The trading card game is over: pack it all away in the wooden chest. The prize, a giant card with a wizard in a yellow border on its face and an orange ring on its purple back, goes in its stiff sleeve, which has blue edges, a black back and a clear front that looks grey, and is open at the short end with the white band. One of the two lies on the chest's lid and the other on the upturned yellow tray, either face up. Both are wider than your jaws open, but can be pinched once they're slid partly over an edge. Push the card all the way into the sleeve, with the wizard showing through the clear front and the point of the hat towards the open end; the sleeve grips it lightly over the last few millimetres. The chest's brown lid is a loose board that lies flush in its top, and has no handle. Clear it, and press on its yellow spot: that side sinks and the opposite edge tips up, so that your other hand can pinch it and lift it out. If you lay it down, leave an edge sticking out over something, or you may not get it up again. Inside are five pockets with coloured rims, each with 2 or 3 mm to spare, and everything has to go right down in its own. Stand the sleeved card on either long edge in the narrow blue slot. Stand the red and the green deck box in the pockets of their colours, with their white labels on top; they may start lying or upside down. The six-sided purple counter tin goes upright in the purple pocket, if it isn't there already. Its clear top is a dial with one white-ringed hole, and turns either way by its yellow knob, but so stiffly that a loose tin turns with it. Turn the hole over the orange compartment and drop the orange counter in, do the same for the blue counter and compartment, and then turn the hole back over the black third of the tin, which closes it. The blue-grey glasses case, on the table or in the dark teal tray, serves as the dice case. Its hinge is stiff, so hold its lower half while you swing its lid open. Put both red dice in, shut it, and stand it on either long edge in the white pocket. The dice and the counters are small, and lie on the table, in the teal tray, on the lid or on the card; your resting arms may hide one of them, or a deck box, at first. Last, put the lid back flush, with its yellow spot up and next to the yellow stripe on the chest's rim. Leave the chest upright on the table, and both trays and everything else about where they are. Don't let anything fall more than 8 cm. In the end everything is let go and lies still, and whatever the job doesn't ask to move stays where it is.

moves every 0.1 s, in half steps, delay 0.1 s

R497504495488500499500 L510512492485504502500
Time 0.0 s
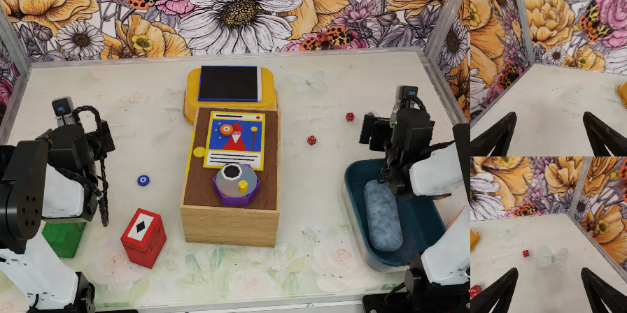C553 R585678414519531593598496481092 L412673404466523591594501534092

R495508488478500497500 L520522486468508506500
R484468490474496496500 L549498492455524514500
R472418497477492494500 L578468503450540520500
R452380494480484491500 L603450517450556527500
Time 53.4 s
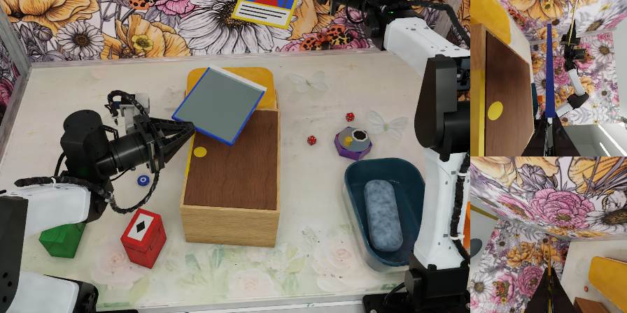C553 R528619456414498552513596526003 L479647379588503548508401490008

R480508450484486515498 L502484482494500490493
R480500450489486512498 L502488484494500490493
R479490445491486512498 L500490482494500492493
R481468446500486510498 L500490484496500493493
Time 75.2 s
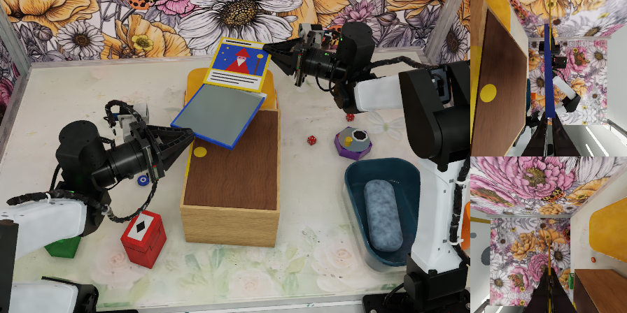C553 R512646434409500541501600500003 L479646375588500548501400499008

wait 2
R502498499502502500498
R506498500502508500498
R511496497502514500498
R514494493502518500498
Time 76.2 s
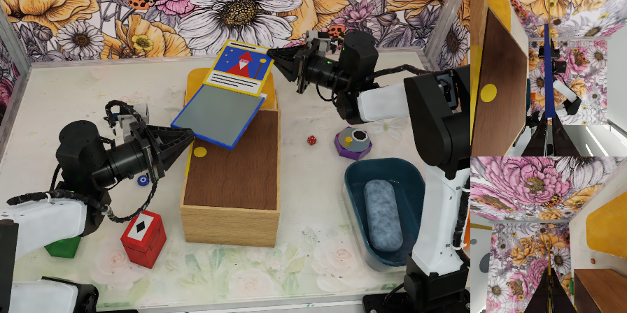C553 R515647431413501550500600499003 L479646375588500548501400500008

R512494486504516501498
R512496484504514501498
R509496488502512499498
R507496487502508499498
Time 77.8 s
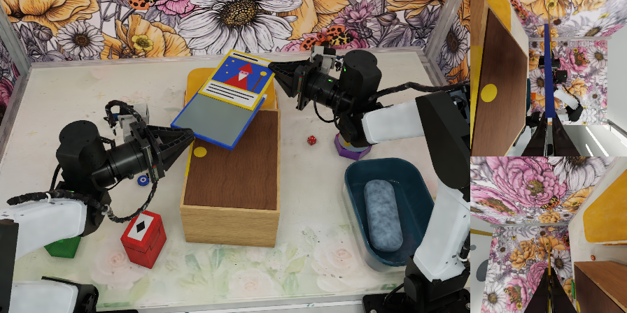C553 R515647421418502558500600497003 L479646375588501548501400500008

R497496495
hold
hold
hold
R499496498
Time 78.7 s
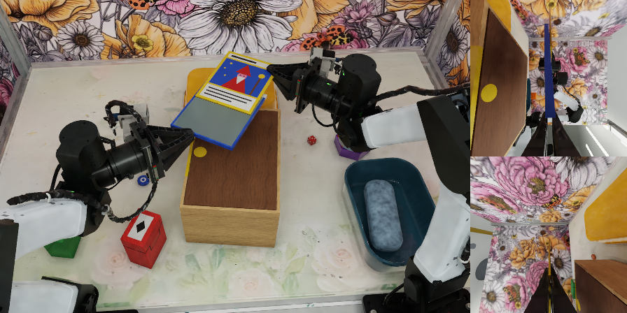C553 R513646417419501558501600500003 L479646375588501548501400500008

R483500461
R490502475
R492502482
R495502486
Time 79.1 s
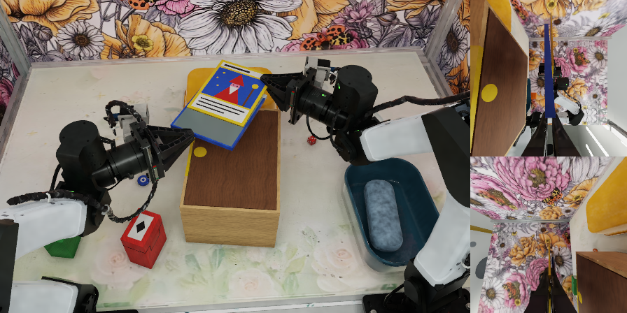C553 R510646411419500559500600500003 L479646375588501548501400500008

R492504482
R492504482
R495504488
R493504488498498500498
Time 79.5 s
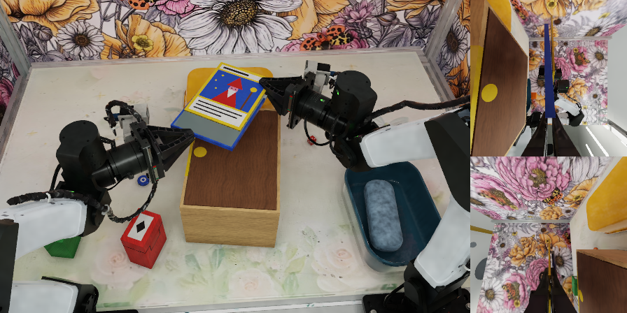C553 R510646408420500561500600500003 L479646375588501548501400500008

R487504484
R484506480498492500498
R484506480498492500498
R484506480499490498498
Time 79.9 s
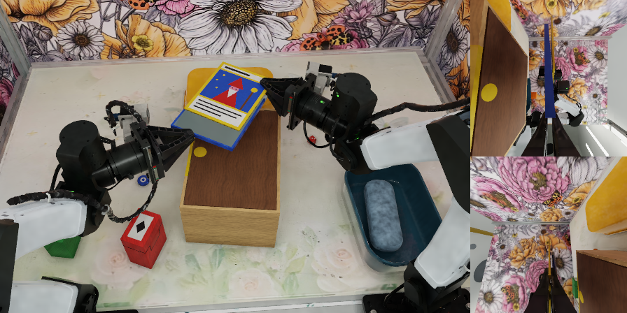C553 R510646408422500562500600500003 L479646375588501548501400500008

R484506482499490498498
R482506481499488498498
R482508483498488500498
R482508483496488499498
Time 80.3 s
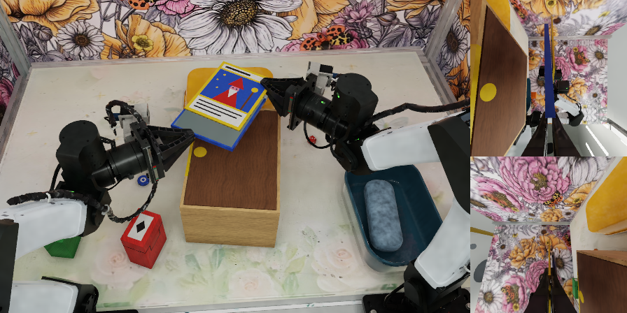C553 R510646408422500563500600501003 L479646374588501547501400499008

R482508483498488500498
R483508484498490500498
R483508484498490500498
R484508488498488500498
R487506493499486498498
R493506504499486498498
R500506518499484498498
R506506534499486498498
R515508549497490497498
R526508562
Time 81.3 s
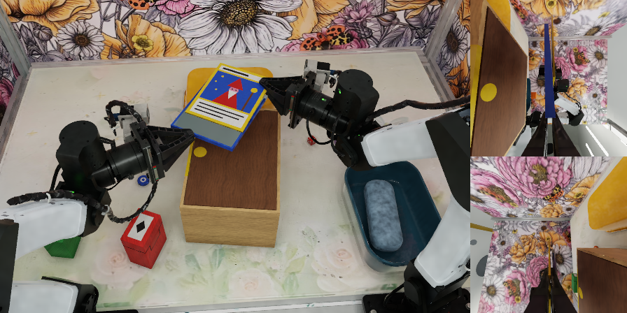C553 R509646408417499556500600501003 L479646375588500548501400499008

R533508568
R542508579496510499498
R546510581496512499498
R546510581496512499498
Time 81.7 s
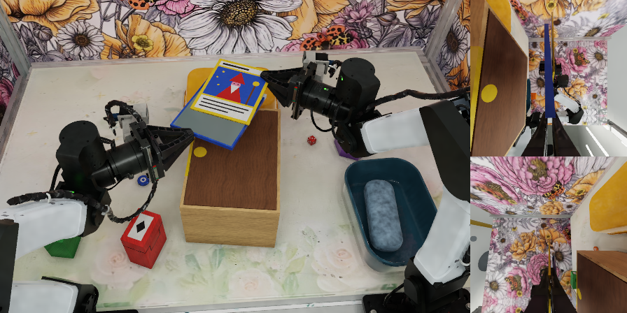C553 R511645413414500552500600501003 L479646375587500549501400499008

R548510582496512499498
R550508582496512499498
R550510582494512499498
R548512582492512498498
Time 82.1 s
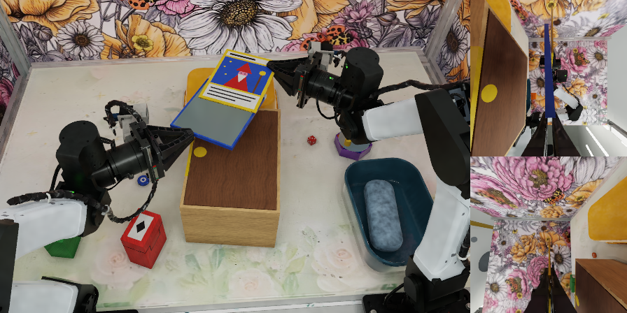C553 R515645422414499552500600502003 L479646375587500549501400499008

R546516579492510498498
R542510572490504498498
R539504567488500497498
R532488563488494497498
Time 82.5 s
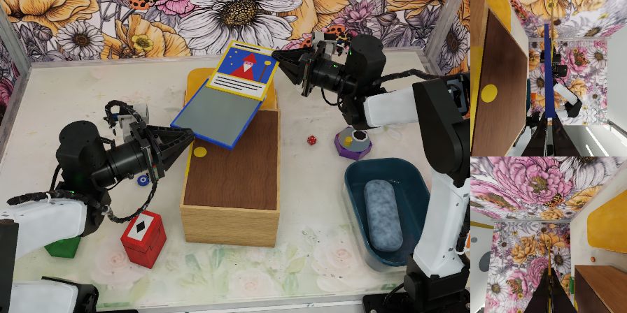C553 R517644429413500549501600501003 L479646375587500549501400499008

R528478561488490497498
R526474560488490497498
R528478561488492497498
R533486560490500498498
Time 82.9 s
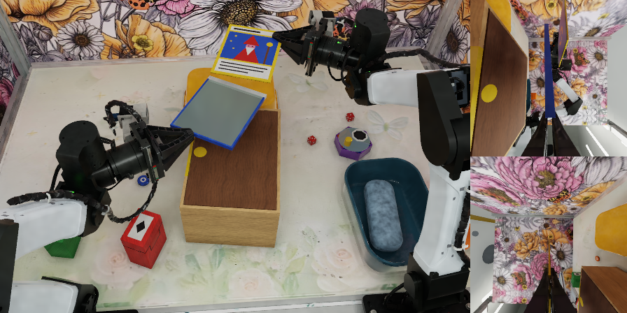C553 R516636433408499540501600503003 L479646375587500548501400499008

R535494560492506500498
R535510552490512500498
R534518547490514500498
R535522542488514499498
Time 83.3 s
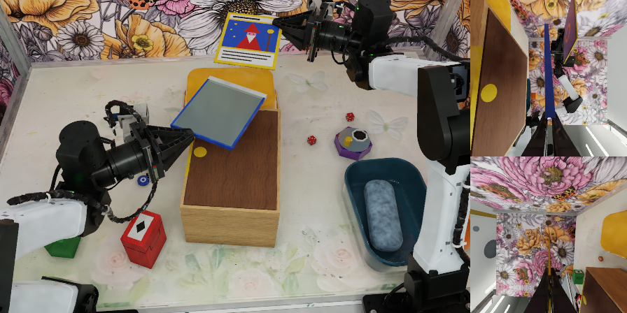C553 R516632436406499535500600504003 L479646375588500548501400499008

R535520542490514500498
R535518544490516500498
R536518544490516500498
R532516539492516500498
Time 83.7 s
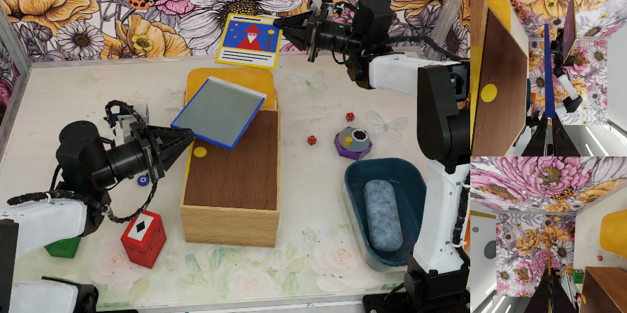C553 R517633437407500536501600503003 L479646375588500548501400499008

R520510528494512500498
R507502514498508501498
R500496506
R500496502
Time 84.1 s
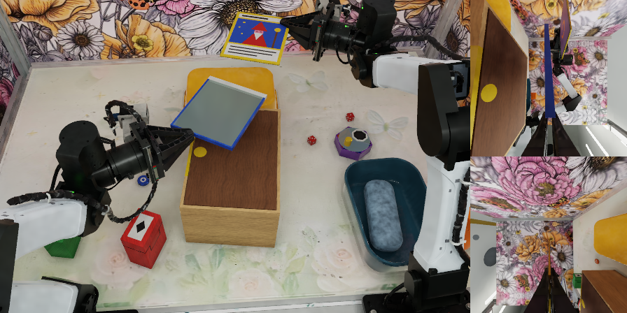C553 R521635441409501542501600499003 L479646375588500548501400499008

R498496500
R497496497
R497496497
R497496497
R499496498
R500496498
hold
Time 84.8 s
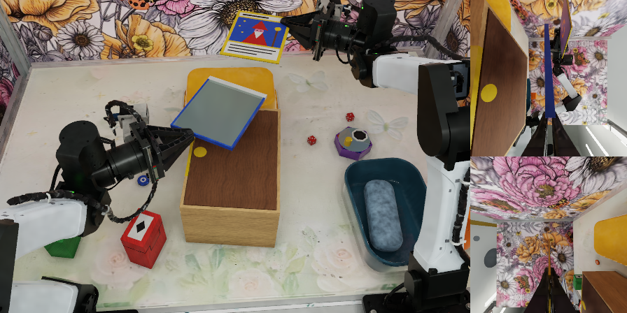C553 R521635442409501542501600499003 L479646375588500548501400499008

hold
hold
hold
hold
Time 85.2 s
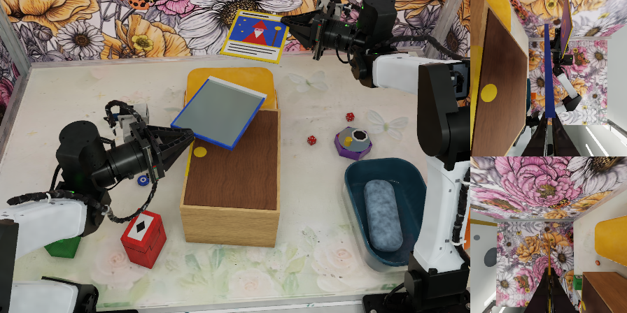C553 R521634442409500542500600500003 L479646375588501548501400500008

hold
R499504498502500499498
R499508498504500499498
R499526496
R499544496504502501498
R499550496
R499554498
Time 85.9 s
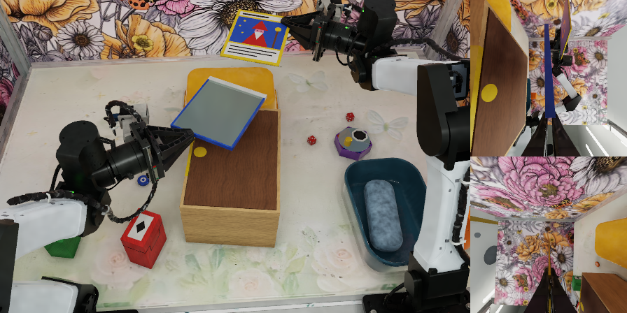C553 R521636441409499542500600503003 L479646375588501548501400500008

R500546500
R499540498
R499536498496504499498
R498536500494504499498
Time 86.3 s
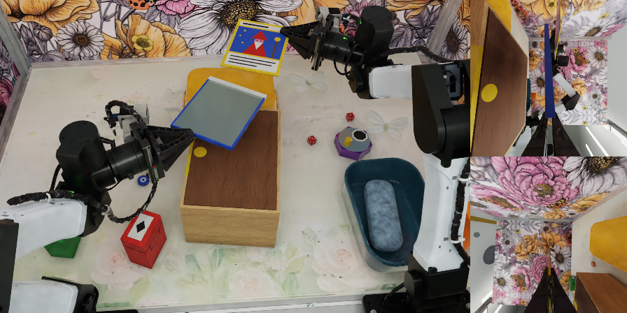C553 R521641441409498542500600504003 L479646375588501548501400500008

R498534500494502499498
R496536499
R496538499494502499498
R497538497492502498498
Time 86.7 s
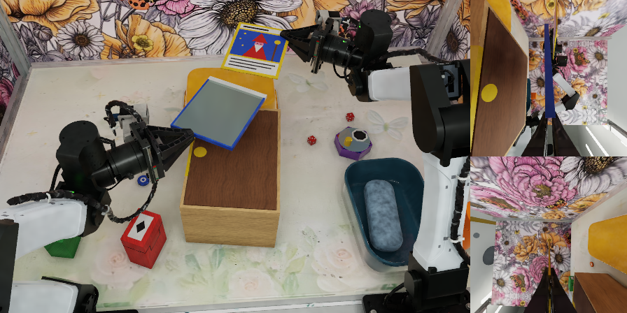C553 R522643441410499543500600503003 L479646375588501548501400500008

R497536497492502498498
R497530497494500499498
R496528499
R496526499
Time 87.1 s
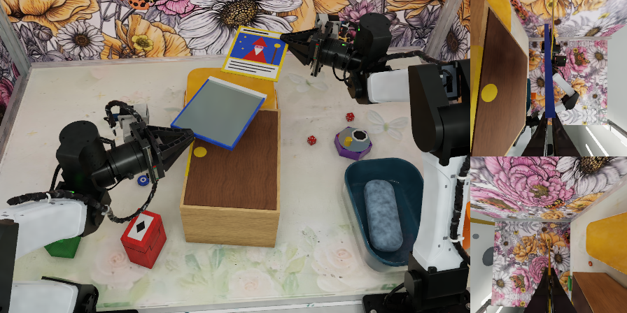C553 R522644441410499543500600502003 L479646375588501548501400500008

R497524497
R497520497
R497520497
R497520497
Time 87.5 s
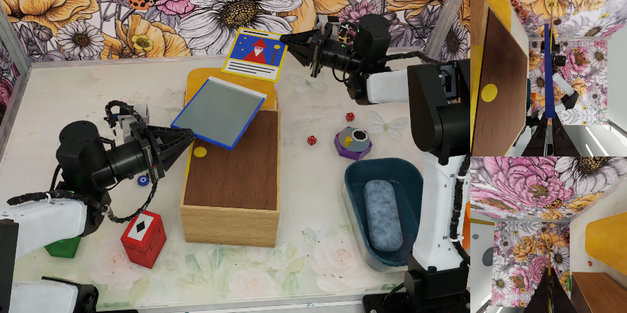C553 R522645441410499543500600502003 L479646375588501548501400500008

R497516497
R498508500
hold
hold
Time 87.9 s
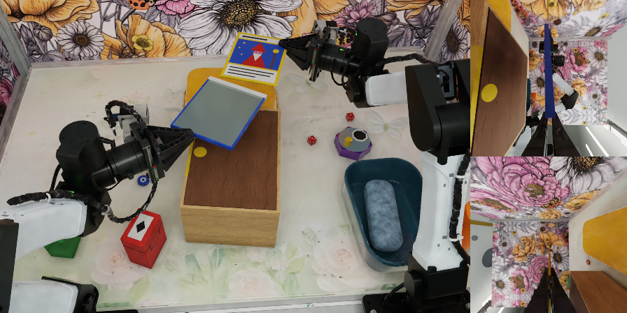C553 R521648440410501543501600500003 L479646375588501548501400500008

hold
R498498500
R495500497
R489498493500498500498
R484498490500496500498
R481498487500494500498
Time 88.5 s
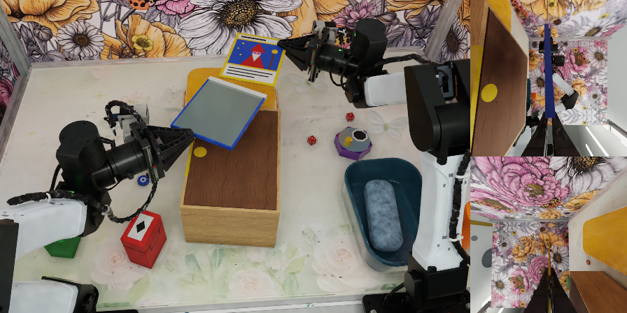C553 R520648440409501542501600500003 L479646375588501548501400500008

R481498485500492500498
R483498485500492500498
R483498485500492500498
R484498488500494500498
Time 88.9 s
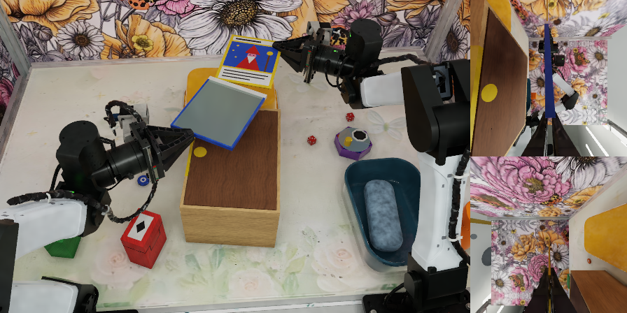C553 R517648439409501541501600500003 L479646375588501548501400500008

R488498489
R487496493500498500498
R489498495500502500498
R488498497
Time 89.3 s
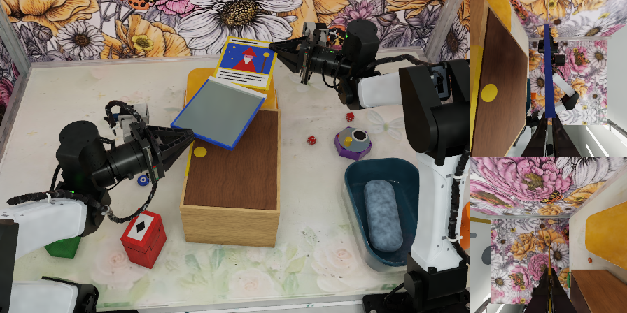C553 R515648438408501539501600500003 L479646375588501548501400500008

R488496497500504500498
R494494499
R494494499
R496492499 L503498497
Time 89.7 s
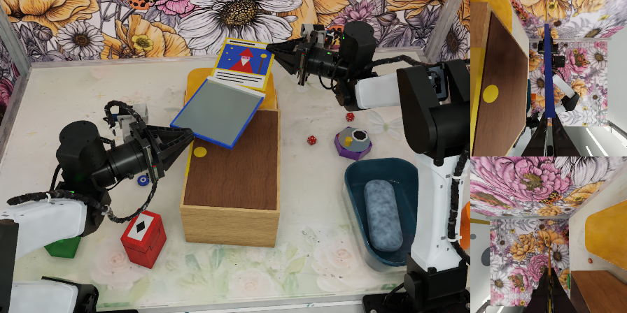C553 R514649438409501541501600499003 L478646375587501549501400500008

R496490499 L503498497
R497490497 L503498497
R496490499 L503498497
R496492499 L503498497
R497492497 L503498497
R497492497 L503498497
R499492498 L503498495
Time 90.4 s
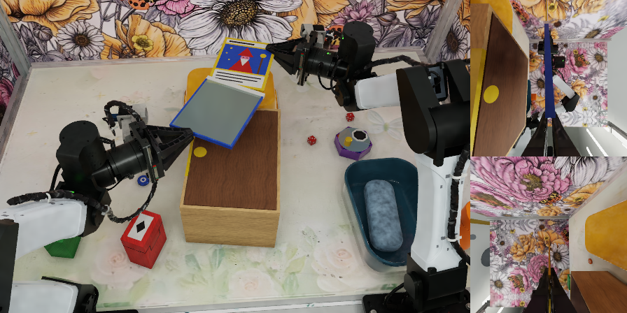C553 R514649438409501541501600499003 L478646376587501550501400500008

R499492498 L503498495
R499492498 L503498495
R499492498 L503498495
R499492498 L503498495
R500492498 L503498495
R500494498 L503498495
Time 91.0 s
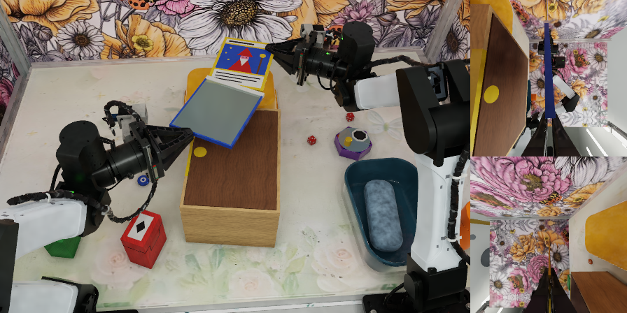C553 R514649438409501541501600500003 L478646376587501550501400500008

R500494498 L503498495
R500496498 L503498497
L503500497
L503500497
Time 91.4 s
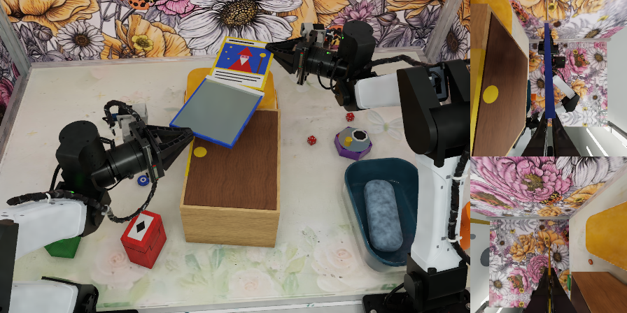C553 R514648438409501541501600500003 L478646375587501550501400500008

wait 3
R502498500500504502498
R506496501500508502498
R509496498501514502498
R511492497504520501498
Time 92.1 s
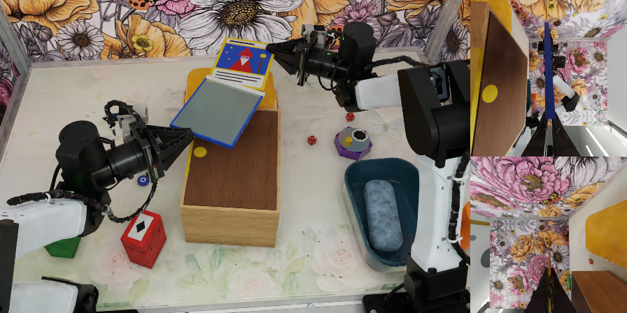C553 R515648437410502543501600498003 L478646375587501549501400500008

R514492493506522501498
R514490493506524501498
R513490491508522502498
R513490491508520502498
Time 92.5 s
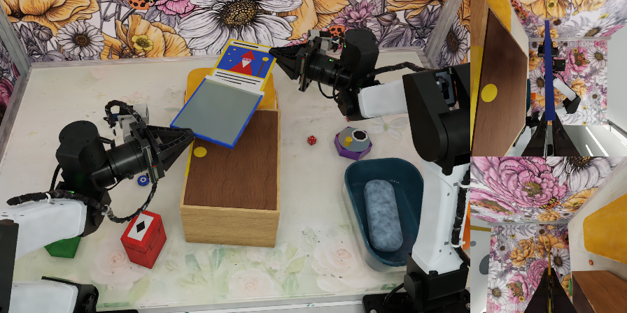C553 R516649434414502550501600497003 L479646375587501548501400500008

R513492491508518502498
R511492488506516501498
R507492489506512501498
R504494491506508501498
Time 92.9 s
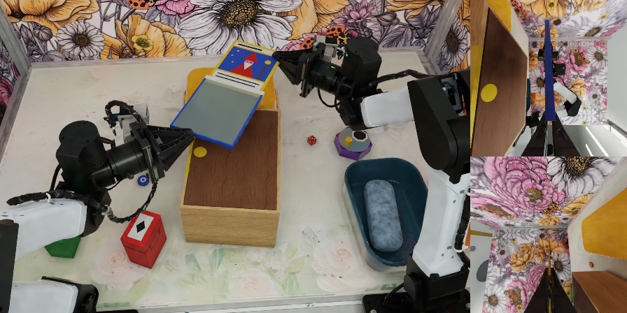C553 R518649431419502558501600497003 L479646375588501548501400500008

R498492491506502501498
R495494488506500501498
R492494484506498500498
R489492479508496500498
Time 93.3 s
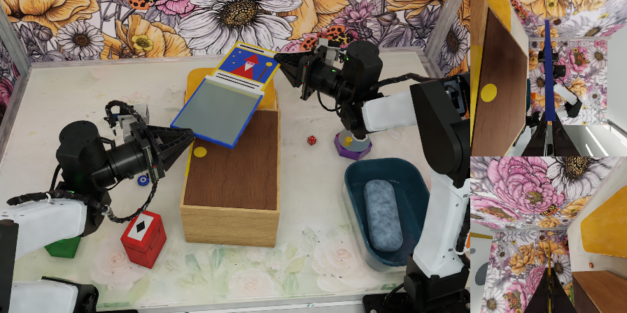C553 R518649429420502560501600497003 L479646375588501548501400500008

R490492481508496500498
R490492483508496500498 L497500503
R490494483508496500498 L497500503
R490494483508496500498 L497500503
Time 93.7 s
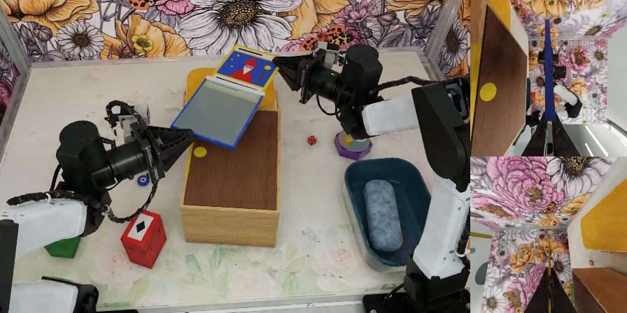C553 R517649427420503559501600497003 L479646374588501547501400500008

R490494483506496500498 L497500505
R491494485506496500498 L497500505
R494494490506498500498 L497500505
R496496493506496500498 L497500505
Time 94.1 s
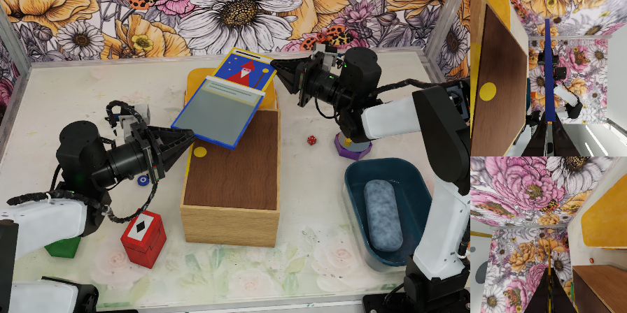C553 R516648425419502559501600497003 L479646374588501547501400500008

R495496495506496500498 L497500505
R495496495506496500498 L497500505
R495496495506496500498 L497500505
R495496495506496500498 L497500503
R495496497506496500498 L497500503
R499496498506496501498 L497500503
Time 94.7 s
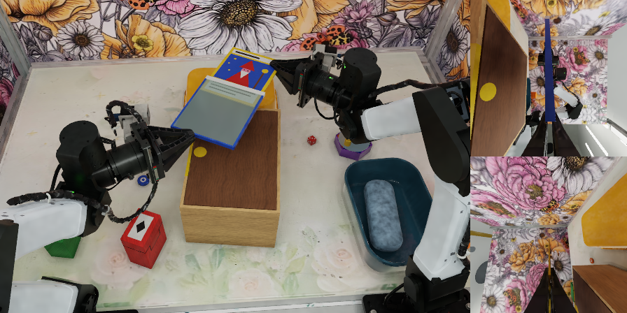C553 R516648424419502559501600497003 L479646374588501547501400500008

L497502503
L497502503
R501504502 L497502503
R503506503 L497504503
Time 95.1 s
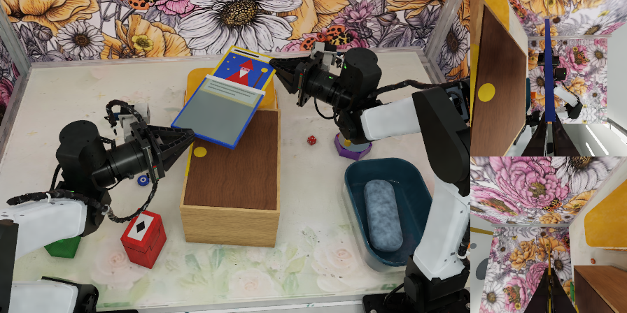C553 R515647424419500558500600500003 L479646374588500547501400499008

R503508505 L497504503
R503508505 L497504503
R503508505 L497504503
R503508505 L497504503
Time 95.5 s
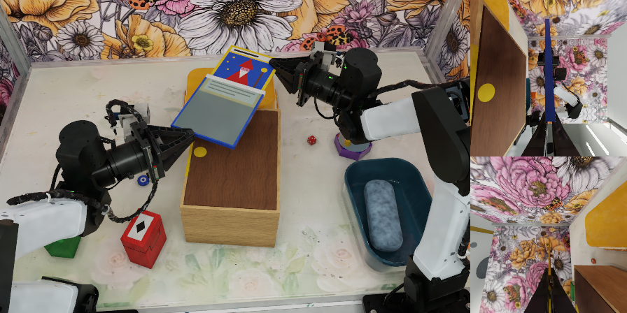C553 R515647424418499557500600501003 L479646374588500547501400498008

R503508505 L498504501
R501506502 L498504501
R501506502
R500504502
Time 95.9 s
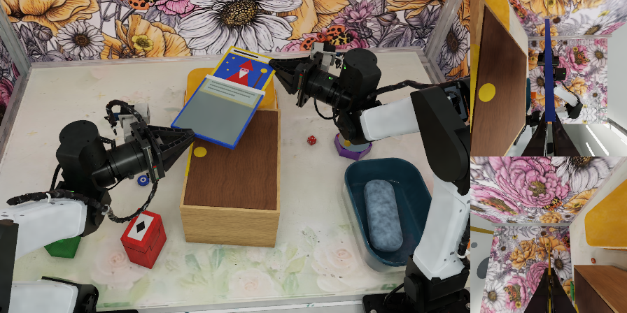C553 R515647424418500557500600500003 L479646374588500547501400499008

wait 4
R498502493
R495502486
R490502473
R485500459
R478490447 L500496498
R478478447506502500498 L500490498507500498493
